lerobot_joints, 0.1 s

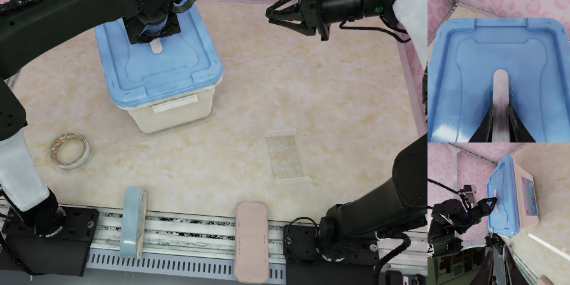R joints 5 91 91 -59 -58 21, 342 -134 313, 21 86 -46, 13 -49 -86, 16. L joints -36 108 101 -62 -32 -54, 398 116 206, 56 24 -80, 40 -92 0, 21. Camera -100 -60 700, 43 3 -90, 8 -100 0
{"right_j1.pos": 4.6, "right_j2.pos": 90.5, "right_j3.pos": 91.0, "right_j4.pos": -58.9, "right_j5.pos": -57.9, "right_j6.pos": 21.1, "right_grip.pos": 17, "left_j1.pos": -36.4, "left_j2.pos": 108.2, "left_j3.pos": 100.8, "left_j4.pos": -62.1, "left_j5.pos": -32.0, "left_j6.pos": -54.2, "left_grip.pos": 22}

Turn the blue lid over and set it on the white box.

{"right_j1.pos": 4.6, "right_j2.pos": 90.5, "right_j3.pos": 91.0, "right_j4.pos": -58.9, "right_j5.pos": -57.9, "right_j6.pos": 21.1, "right_grip.pos": 17, "left_j1.pos": -36.6, "left_j2.pos": 108.0, "left_j3.pos": 99.8, "left_j4.pos": -60.4, "left_j5.pos": -32.1, "left_j6.pos": -54.4, "left_grip.pos": 0}
